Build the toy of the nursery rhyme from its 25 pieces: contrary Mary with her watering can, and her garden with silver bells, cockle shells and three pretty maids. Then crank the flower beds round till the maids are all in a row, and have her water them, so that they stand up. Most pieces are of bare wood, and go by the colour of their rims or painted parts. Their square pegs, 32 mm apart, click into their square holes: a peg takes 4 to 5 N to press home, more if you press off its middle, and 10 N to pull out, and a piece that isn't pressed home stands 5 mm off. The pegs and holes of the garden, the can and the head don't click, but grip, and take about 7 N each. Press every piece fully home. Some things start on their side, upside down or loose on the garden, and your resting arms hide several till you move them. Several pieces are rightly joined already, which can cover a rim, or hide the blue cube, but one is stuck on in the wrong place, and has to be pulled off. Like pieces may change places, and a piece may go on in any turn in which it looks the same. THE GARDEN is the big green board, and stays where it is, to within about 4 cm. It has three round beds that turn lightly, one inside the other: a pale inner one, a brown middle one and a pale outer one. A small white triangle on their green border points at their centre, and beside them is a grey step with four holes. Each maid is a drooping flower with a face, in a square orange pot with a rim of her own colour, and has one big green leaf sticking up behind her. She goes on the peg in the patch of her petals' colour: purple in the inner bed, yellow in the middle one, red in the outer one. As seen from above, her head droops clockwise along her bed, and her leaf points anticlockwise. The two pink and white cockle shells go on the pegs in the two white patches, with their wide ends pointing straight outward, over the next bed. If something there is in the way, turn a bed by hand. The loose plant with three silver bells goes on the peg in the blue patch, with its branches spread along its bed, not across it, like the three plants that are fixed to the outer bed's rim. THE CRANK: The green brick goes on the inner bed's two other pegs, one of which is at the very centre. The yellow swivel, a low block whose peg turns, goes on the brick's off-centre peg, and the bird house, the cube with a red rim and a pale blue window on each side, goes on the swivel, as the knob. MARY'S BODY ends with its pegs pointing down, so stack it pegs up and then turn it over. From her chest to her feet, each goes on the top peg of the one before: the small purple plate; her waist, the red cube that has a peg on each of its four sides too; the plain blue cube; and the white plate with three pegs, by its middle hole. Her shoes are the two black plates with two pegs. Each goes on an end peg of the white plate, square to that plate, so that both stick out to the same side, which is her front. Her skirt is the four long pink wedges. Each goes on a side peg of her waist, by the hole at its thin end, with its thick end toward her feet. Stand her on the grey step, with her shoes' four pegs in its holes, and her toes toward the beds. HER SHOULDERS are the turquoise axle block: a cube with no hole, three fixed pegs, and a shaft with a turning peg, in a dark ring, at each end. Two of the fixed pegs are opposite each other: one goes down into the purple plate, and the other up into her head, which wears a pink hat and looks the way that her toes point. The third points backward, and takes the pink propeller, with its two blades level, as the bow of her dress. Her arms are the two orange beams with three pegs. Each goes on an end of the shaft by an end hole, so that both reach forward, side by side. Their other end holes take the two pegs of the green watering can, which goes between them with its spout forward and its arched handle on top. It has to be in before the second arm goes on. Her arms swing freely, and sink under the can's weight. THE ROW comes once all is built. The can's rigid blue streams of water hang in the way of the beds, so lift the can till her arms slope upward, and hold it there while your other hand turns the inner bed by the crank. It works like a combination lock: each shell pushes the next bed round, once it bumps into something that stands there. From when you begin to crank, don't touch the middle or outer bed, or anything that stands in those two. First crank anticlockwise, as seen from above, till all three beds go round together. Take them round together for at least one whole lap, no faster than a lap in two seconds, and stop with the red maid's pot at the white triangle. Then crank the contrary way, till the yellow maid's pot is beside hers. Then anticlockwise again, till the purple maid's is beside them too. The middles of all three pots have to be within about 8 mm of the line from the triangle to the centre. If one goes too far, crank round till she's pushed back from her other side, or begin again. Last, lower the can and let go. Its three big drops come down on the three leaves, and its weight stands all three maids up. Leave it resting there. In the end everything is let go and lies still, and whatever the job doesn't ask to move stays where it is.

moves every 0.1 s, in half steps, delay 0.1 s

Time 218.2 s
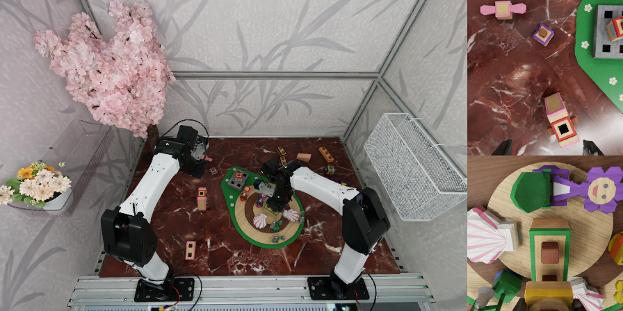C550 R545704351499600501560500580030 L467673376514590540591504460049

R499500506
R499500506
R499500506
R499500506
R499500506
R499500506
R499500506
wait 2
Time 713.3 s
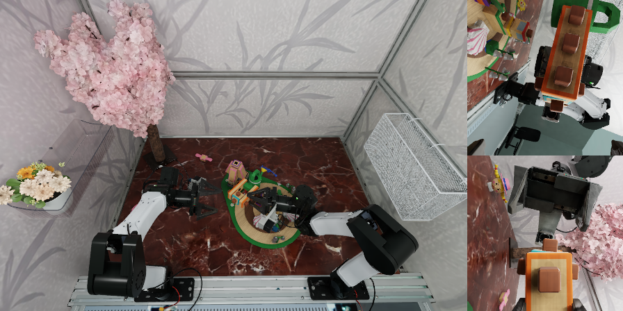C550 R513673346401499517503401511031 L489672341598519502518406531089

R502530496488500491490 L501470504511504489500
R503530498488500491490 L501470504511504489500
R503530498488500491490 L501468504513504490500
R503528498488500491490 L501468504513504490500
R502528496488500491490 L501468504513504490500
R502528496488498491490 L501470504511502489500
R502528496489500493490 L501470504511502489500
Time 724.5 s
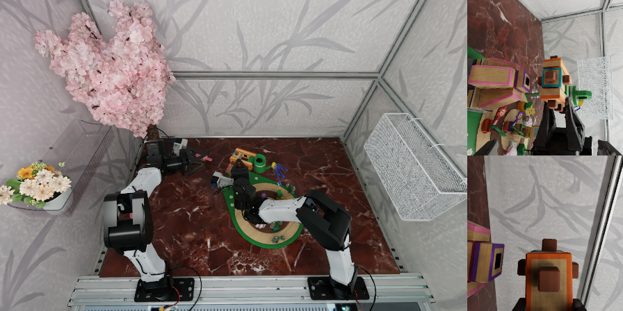C550 R507674388494502600493400501031 L473670387591521536525404492070

R500518503
R500518503
R500518503
R500520503
R500520503
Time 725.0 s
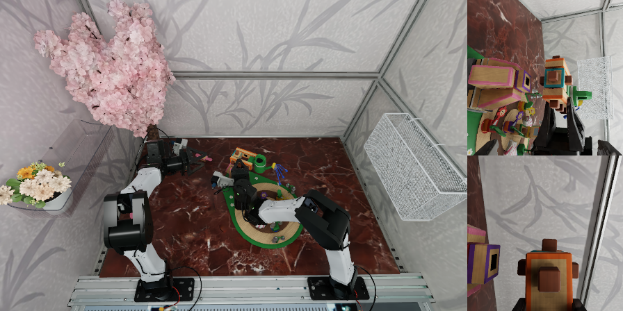C550 R507673388494500600494400500031 L473670387591521536525404492070

R500520503
R498532504499500498490
R497544505496500495490
R495550507495500494490
R495552507495500494490
R497542505
R498532504
R498524504
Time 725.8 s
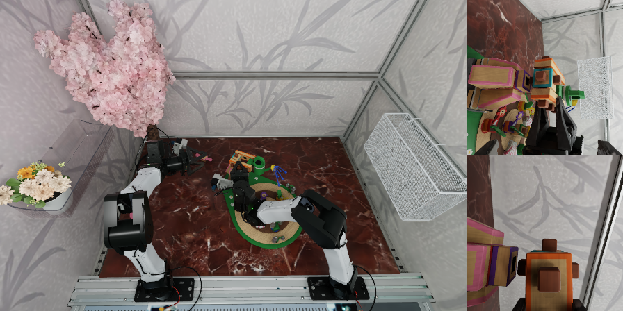C550 R506678389494502600492400502031 L473670387591521536525404492070

R498522504
R498522504
R498522504
R498522504
R500520503
R500514503
R500514503
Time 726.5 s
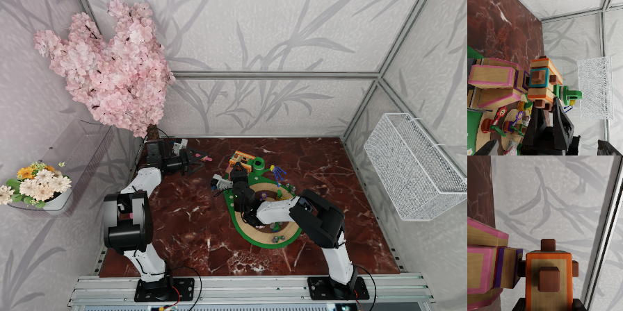C550 R506679389494502600492400501031 L473670387591521536525404492070

R501514502
R501514502
R501514502
R501514502
R500514500
R500512500
R500512500
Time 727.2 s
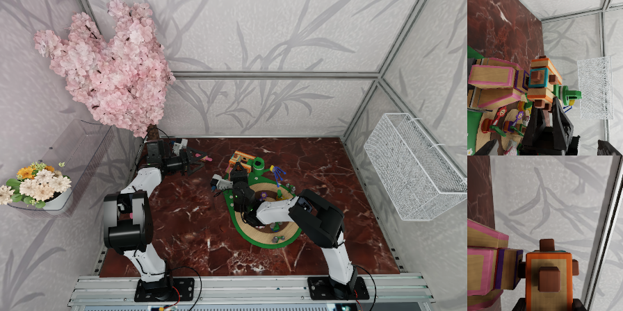C550 R506679389494502600493400501031 L473670387591521536525404492070

R500512500
R500512500
R500512500
R500512500
R500512500
R500512500
R500512500
R502512499
R506514498
R508514497
R509518495
R508518494
R506518495
R505518496496500495490
R505518496495500494490
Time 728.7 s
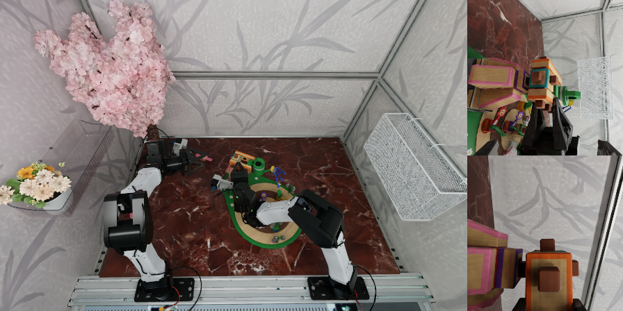C550 R506679389494501600494400500031 L473670387591521536525404492070

R505518496495500494490
R506516498495500494490
R506516498495500494490
R505518496495500494490
R505510496496500495490
R506502495498500497490
R506496498499500498490
R505492496500500500490
R502492499
R500492500
R500492500
R500492500
R500492500
R500492500
R500492500
R500492500
R500492500
R500492500
R500492500
R502492499
R502492499
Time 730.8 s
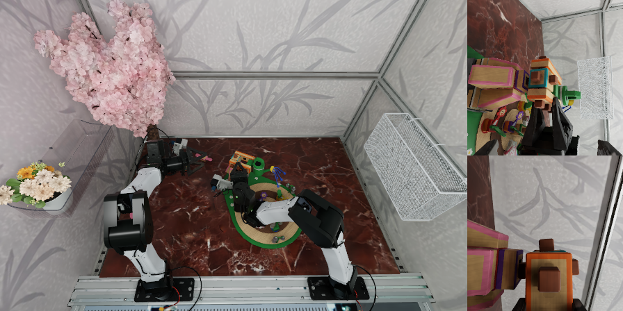C550 R506679389494501600494400501031 L473670387591521536525404492070

R502492499
R502484499505500506490
R503476498509500511490
R503470498511500514490
R505466496512500519490
R505464496513500520490
R505462496514500522490
R505464496515500519490
R505468496514500517490
R505472496511500514490
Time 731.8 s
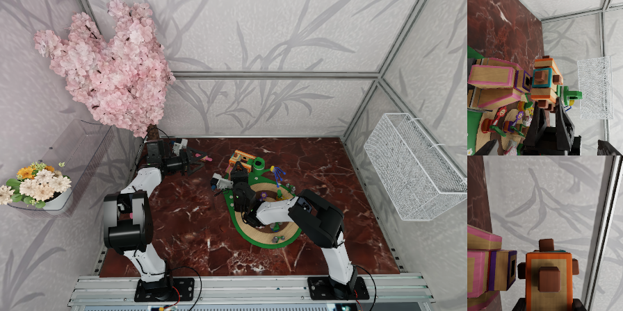C550 R506677389494499600497400498031 L473670387591521536525404492070

R505476496510500513490
R505478496510500513490
R505478496510500513490
R505478496510500513490
R506478498509500511490
R505478496509500511490
